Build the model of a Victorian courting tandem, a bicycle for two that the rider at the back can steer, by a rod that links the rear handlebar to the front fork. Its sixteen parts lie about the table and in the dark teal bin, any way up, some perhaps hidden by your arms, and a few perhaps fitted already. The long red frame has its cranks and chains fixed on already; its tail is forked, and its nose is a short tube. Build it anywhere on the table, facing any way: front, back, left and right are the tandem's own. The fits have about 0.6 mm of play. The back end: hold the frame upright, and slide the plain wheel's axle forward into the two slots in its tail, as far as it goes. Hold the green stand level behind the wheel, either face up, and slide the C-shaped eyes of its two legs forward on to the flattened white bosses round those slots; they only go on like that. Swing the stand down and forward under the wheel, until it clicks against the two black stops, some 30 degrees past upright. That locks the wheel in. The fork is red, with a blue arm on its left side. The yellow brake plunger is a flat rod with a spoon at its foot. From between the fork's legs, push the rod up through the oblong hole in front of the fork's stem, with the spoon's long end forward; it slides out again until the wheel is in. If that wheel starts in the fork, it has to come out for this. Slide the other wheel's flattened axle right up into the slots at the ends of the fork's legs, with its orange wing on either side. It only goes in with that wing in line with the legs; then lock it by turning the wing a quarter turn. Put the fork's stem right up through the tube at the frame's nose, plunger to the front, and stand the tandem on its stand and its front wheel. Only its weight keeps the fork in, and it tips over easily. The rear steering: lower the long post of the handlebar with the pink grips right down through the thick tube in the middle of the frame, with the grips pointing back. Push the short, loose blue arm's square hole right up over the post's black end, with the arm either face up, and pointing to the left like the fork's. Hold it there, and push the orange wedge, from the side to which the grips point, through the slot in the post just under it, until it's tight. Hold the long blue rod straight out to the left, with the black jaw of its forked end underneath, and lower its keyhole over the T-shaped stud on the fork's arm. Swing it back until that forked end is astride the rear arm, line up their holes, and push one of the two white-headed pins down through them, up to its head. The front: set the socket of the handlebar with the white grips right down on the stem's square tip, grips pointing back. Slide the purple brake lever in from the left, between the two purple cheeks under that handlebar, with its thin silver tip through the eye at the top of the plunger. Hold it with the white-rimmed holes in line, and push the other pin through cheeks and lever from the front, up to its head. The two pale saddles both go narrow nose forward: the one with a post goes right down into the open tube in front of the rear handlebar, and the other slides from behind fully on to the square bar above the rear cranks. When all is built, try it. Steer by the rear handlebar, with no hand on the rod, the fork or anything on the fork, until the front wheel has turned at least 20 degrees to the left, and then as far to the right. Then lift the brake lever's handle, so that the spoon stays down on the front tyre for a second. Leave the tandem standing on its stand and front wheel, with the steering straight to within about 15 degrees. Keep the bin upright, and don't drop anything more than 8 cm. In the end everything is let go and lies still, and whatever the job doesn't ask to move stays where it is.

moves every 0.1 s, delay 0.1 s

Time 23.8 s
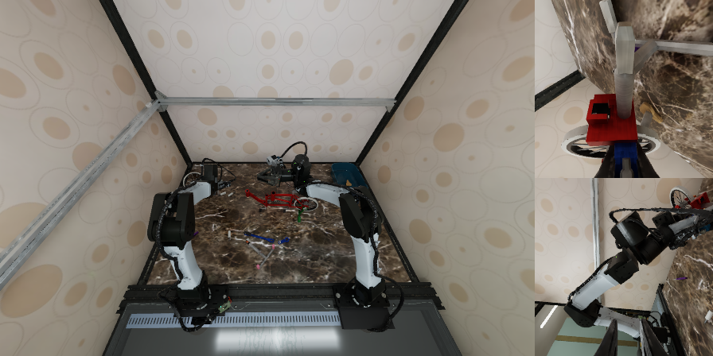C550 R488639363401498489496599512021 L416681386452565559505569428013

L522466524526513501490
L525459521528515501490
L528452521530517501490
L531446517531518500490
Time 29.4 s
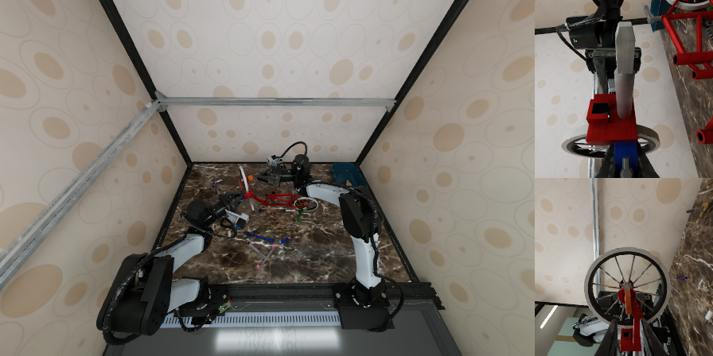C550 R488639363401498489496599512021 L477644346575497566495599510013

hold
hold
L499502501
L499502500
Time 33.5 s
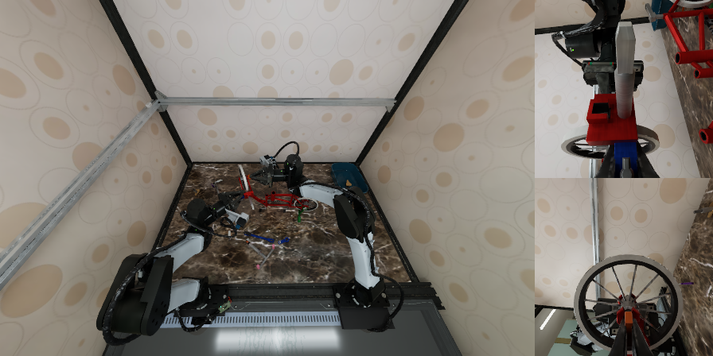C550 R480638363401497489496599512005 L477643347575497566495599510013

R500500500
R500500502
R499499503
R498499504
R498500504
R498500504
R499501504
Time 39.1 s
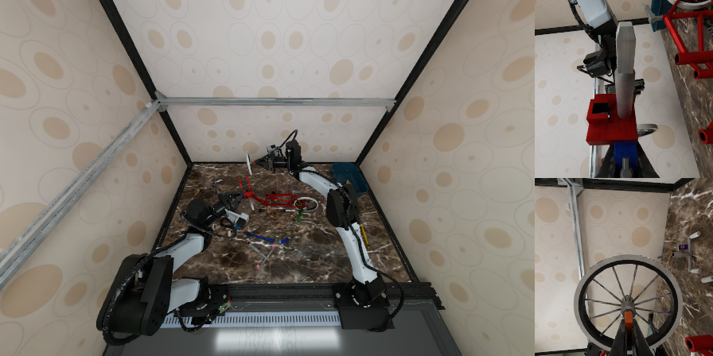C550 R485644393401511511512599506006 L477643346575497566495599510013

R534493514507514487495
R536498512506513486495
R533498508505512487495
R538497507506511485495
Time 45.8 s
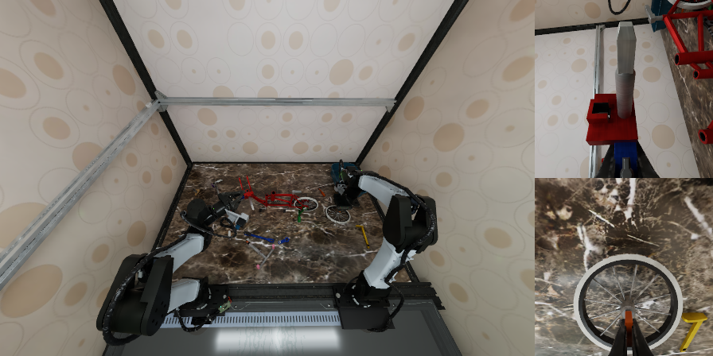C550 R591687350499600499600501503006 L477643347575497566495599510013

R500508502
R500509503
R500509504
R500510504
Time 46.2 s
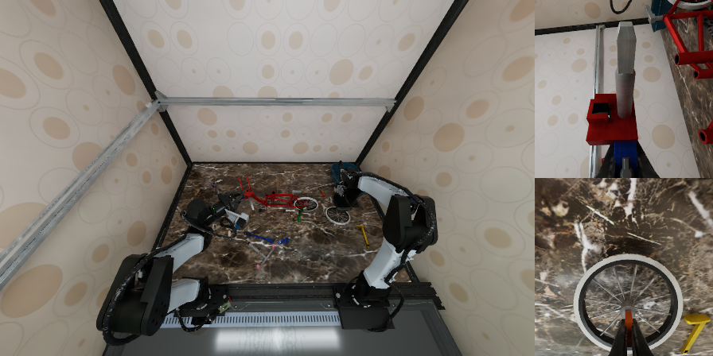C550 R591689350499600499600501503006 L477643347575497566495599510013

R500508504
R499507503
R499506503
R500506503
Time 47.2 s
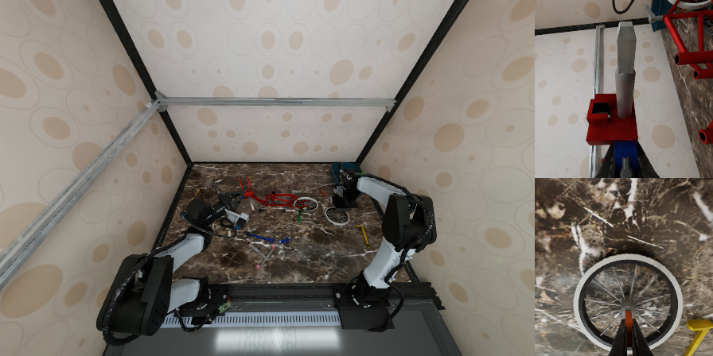C550 R591690350499600499600501503006 L477643347575497566495599510013

hold
R500501501500501500524
R500501500500501500524
R500501500500501500518
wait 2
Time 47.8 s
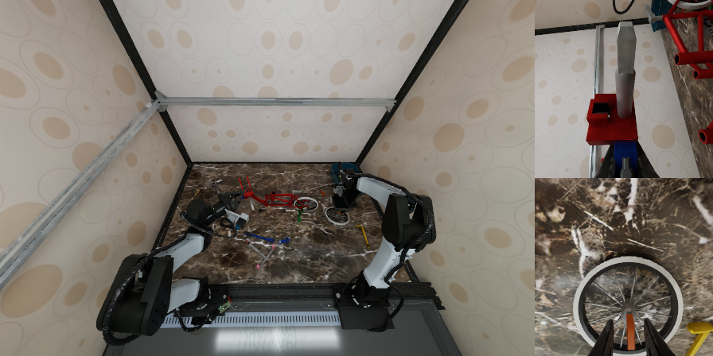C550 R591691351499600500600501503028 L477643347575497566495599510013

hold
R500496499
R500492499
R500488499
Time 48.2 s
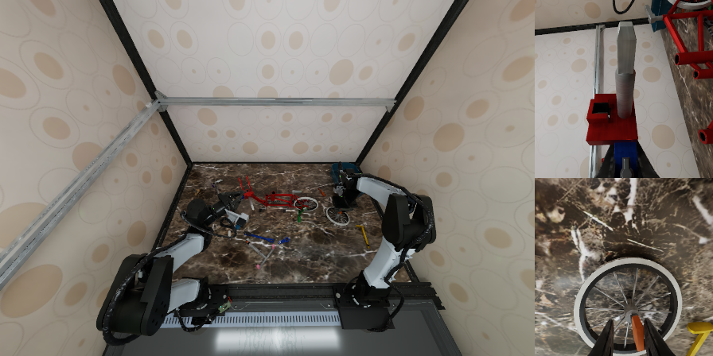C550 R591691351499600500600501502028 L477643347575497566495599510013

R500483500
R500477502
R500471504
R500469504
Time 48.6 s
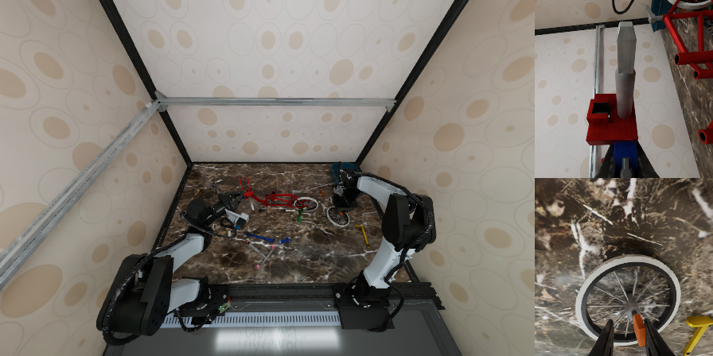C550 R591689350499600498600501502028 L477643347575497566495599510013

R500467502
R500472501
R500477500
R500482500
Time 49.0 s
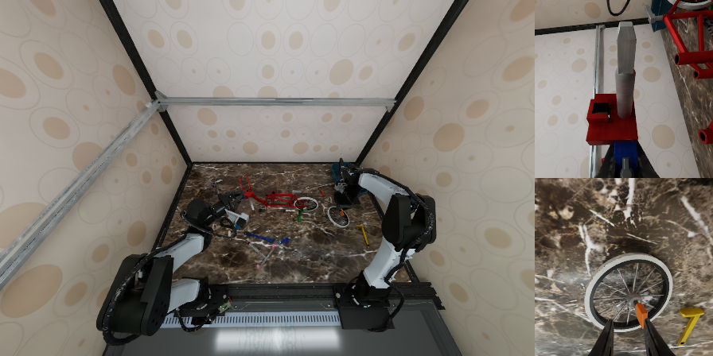C550 R591685351499600497600501502028 L477643347575497566495599510013

R500483502503500500500
R500483503504500500500
R500483504504500500500
R500485503504500500500
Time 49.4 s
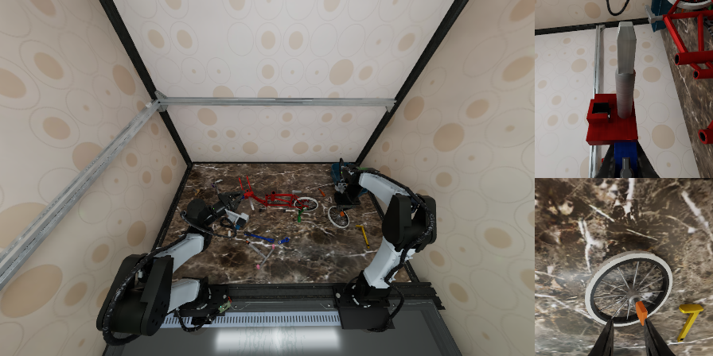C550 R591683350499600497600501502028 L477643347575497566495599510013

R500489503
R500496501
hold
R500502500
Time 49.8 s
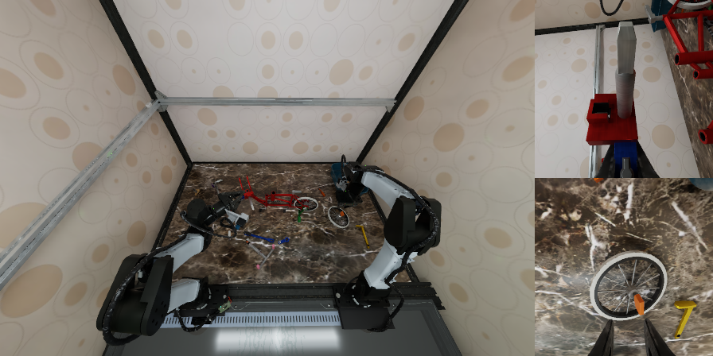C550 R591680351499600500600501502028 L477643347575497566495599510013

R500502500
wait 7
R501501499500503499500
R502501498501506498500
R503500497501509497500
R504500495502512495500
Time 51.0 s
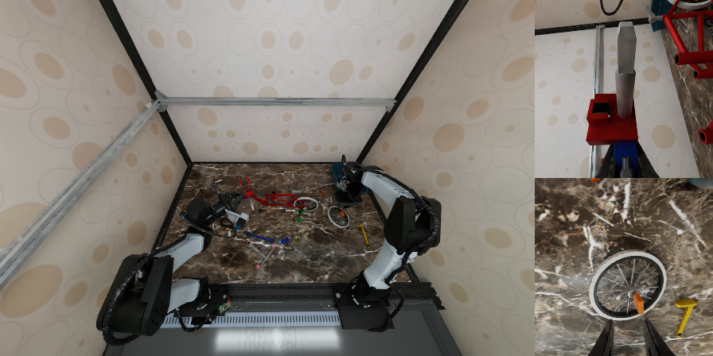C550 R592680351501600500600499498028 L477643347575497566495599510013

R505498493503515494500
R506497492504517493500
R508494493506520493500
R509495493507522492500
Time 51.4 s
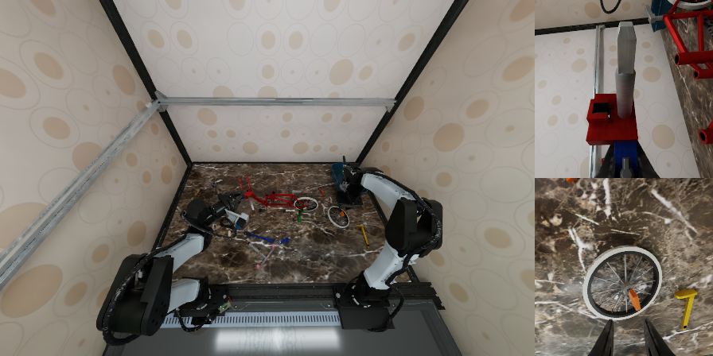C550 R593680349505600500599495485028 L477643347575497566495599510013

R510495493508524492500
R510496493508525491500
R510496493509526491500
R510497494509526491500
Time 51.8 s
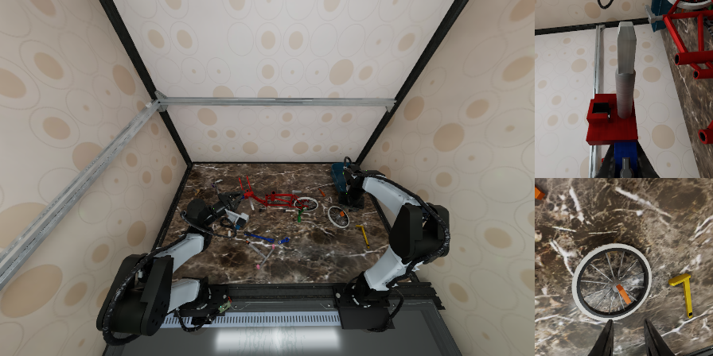C550 R595679346513599504592489463028 L477643347575497566495599510013

R511498493509526492500
R512499494510526492500
R512501493510527491500
R512501494510527491500
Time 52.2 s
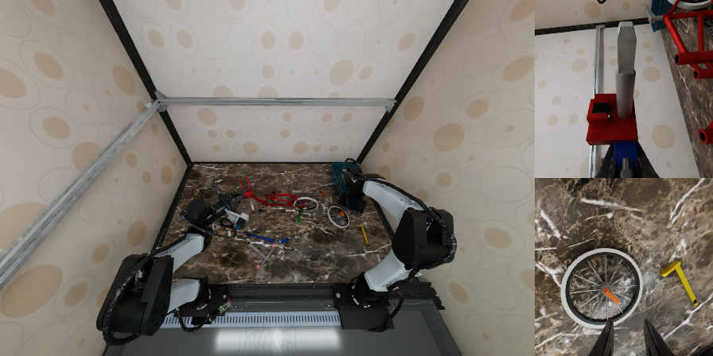C550 R598679344521598506580486441028 L477643347575497566495599510013

R512502495510527491500
R513503494510527491500
R513504493510526491500
R513505493510526490500
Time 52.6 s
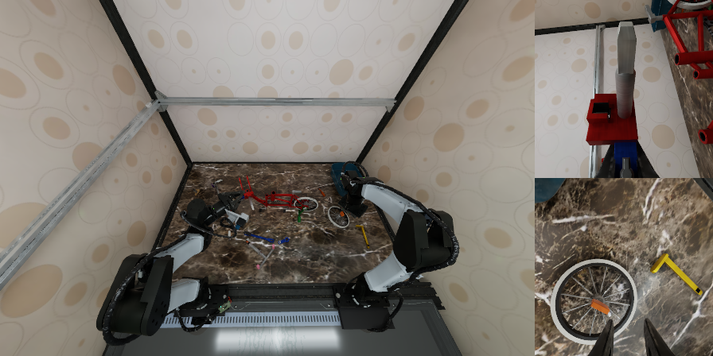C550 R600681341531595506559486420028 L477643347575497566495599510013

R513505493510526490500
R513506493510527490500
R514507492510526489500
R514509492509526489500
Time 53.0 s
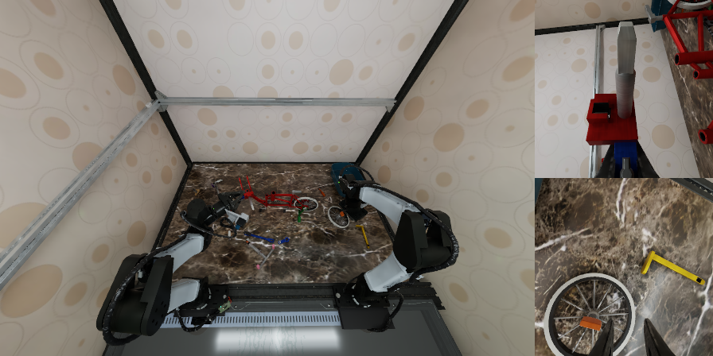C550 R602683340537593505539489409028 L477643347575497566495599510013

R513510491508525489500
R513510491508524489500
R513512490507521489500
R512512490506519489500
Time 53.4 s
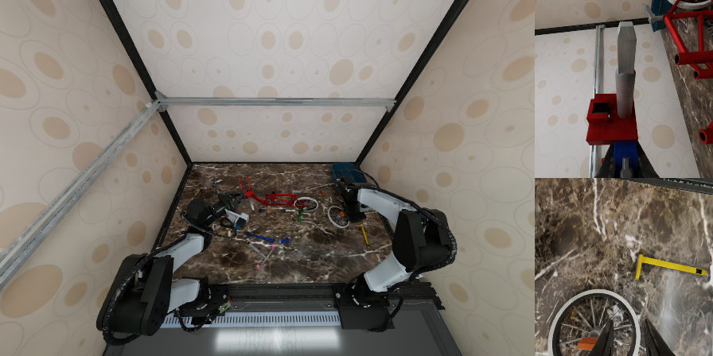C550 R605684338545589504516496401028 L477643347575497566495599510013

R513512491505517489500
R513512492505515490500
R513512493503510491500
R512512494501506493500
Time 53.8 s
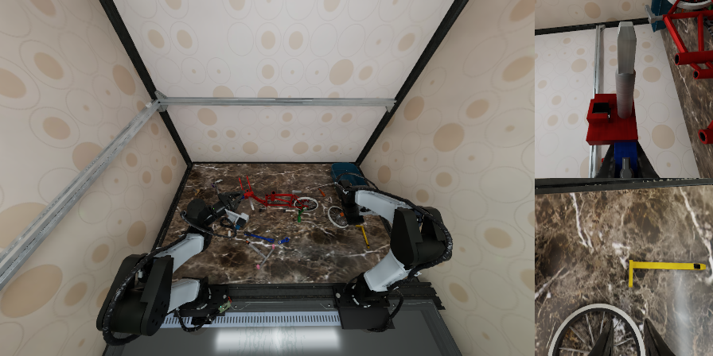C550 R607687337550587502499502400028 L477643347575497566495599510013

R512511496500503494500
R512512496499502495500
R513512495498501495500
R513511494498501495500
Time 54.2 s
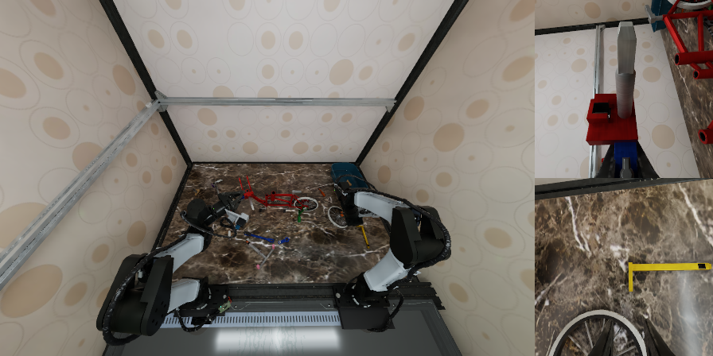C550 R608689337551586503496505400028 L477643347575497566495599510013

R511509494497500495500
R509506495497500495500
R508505495496500495500
R508505494496500495500
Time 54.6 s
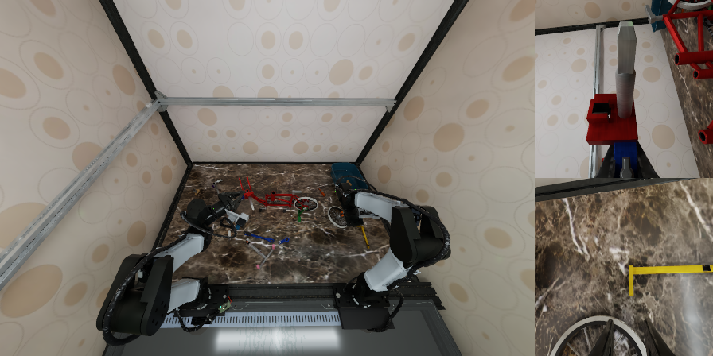C550 R609691337552586503495506400028 L477643347575497566495599510013

R508504494496500495500
R507503495497500496500
R505502496498500497500
R503501497
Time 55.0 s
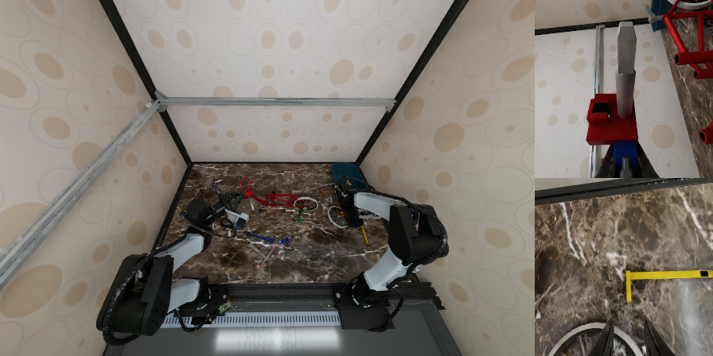C550 R610692336555584500495504400028 L477643347575497566495599510013

hold
hold
hold
hold
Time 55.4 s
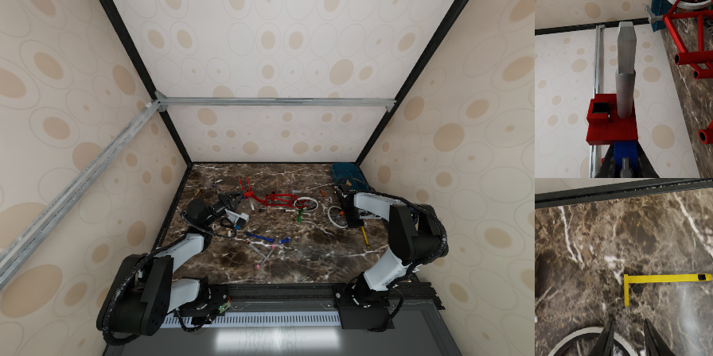C550 R611692336556583500495504400028 L477643347575497566495599510013

R503506500
R506511501501499501500
R509514501
R509514504
R506510507503499502500
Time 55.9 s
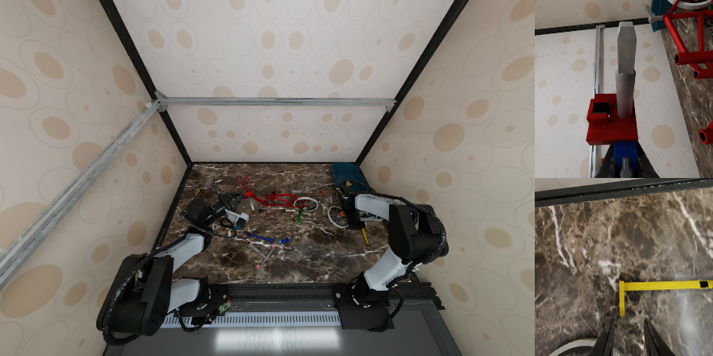C550 R613695334555583499495503400028 L477643347575497566495599510013

R504508507503499502500
R503507506502499502500
R502507505
R501508504
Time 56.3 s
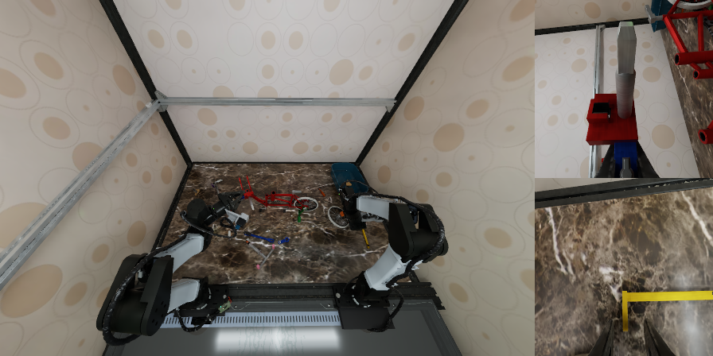C550 R616698335555583500495504400028 L477643347575497566495599510013

R501508503
R502508503
R500506503
R499504503
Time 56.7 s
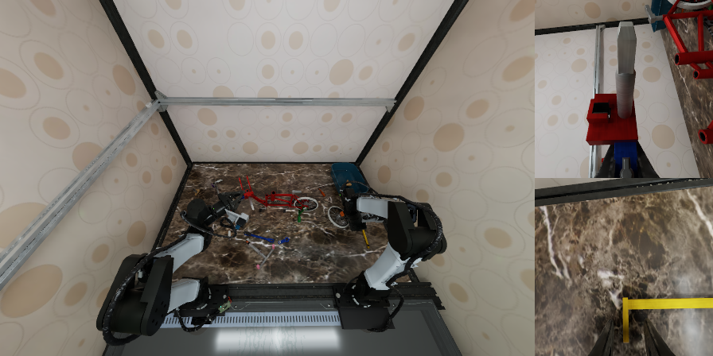C550 R617700335555583500495503400028 L477643347575497566495599510013

R497502504
R497501503
R497501502
R497501502
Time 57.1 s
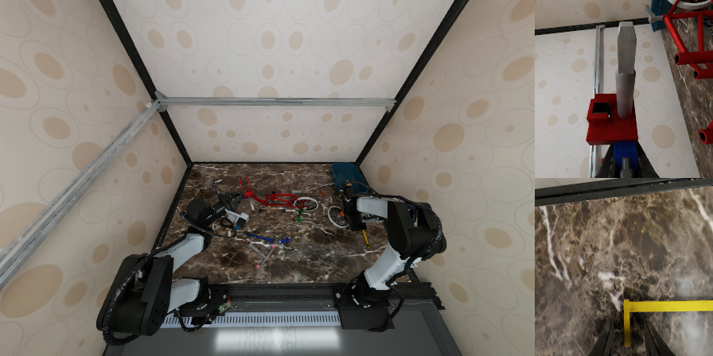C550 R617700336555583501495504400028 L477643347575497566495599510013

R497501502
R497501502
R497501501
R498501501
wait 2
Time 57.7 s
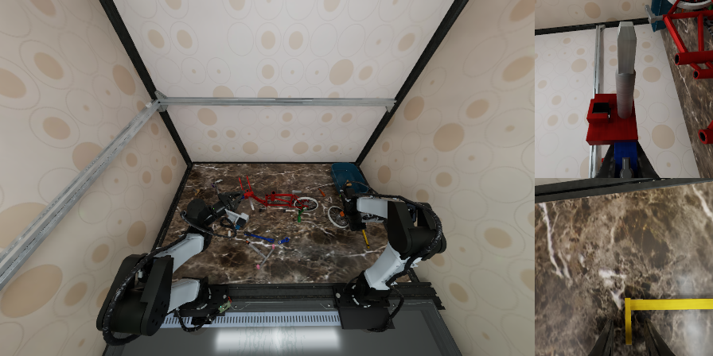C550 R617700336554584501496504400028 L477643347575497566495599510013

hold
hold
R500500500500500500471
R500500500500500500471
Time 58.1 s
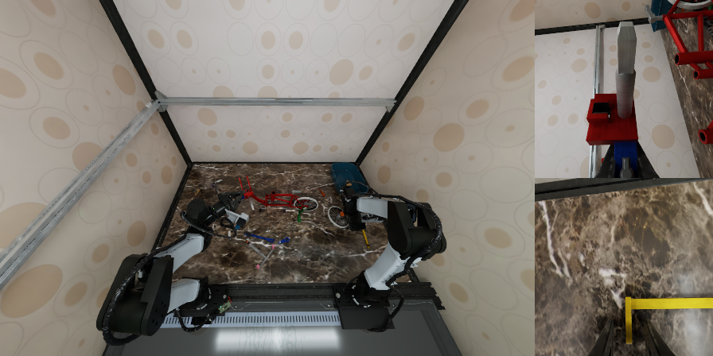C550 R617701336554584501496504400010 L477643347575497566495599510013

R500499501500500500490
R500500500
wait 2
R500495500
R500490501
R500483501
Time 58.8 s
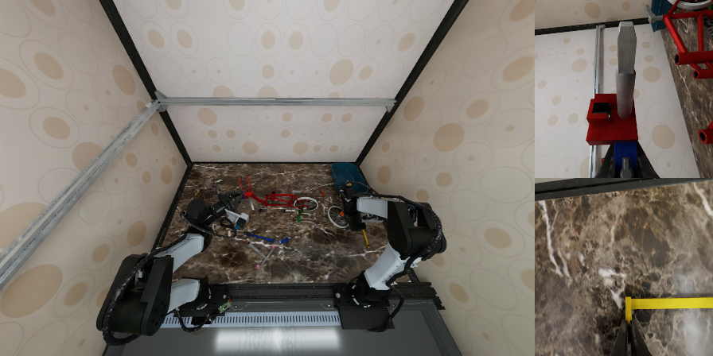C550 R617701336554584501496504400004 L477643347575497566495599510013

R500477501
R500472503
R500470503
R500476502
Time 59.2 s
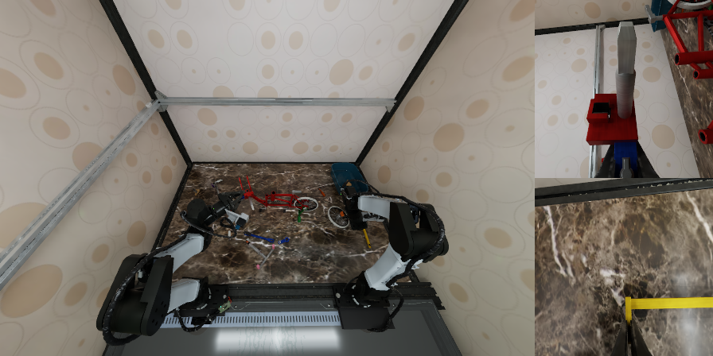C550 R617696336554584500496503400004 L477643347575497566495599510013

R500483501
R500488500
R500490501
R500490503503500499496
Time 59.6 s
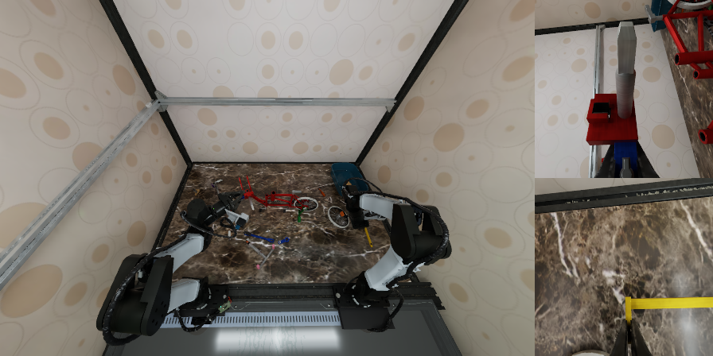C550 R617694335554584499496502400004 L477643347575497566495599510013

R500489503503500499496
R501490503503500499496
R501493503
R501497501
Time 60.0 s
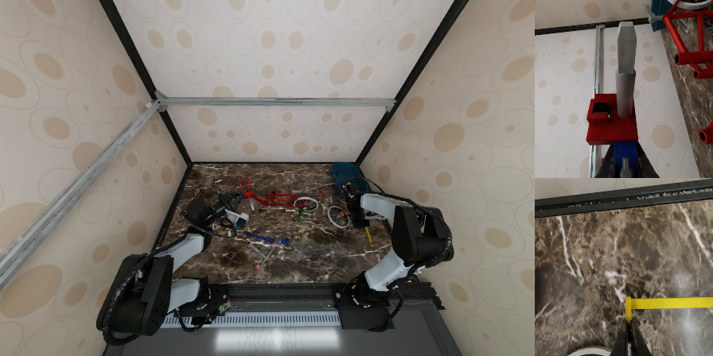C550 R617692336554584501496504400004 L477643347575497566495599510013

hold
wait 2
R496493505501500502496 L510501499500499501490
R491487511501499505496 L519501497
R483477517502498509496 L531503493499499503490
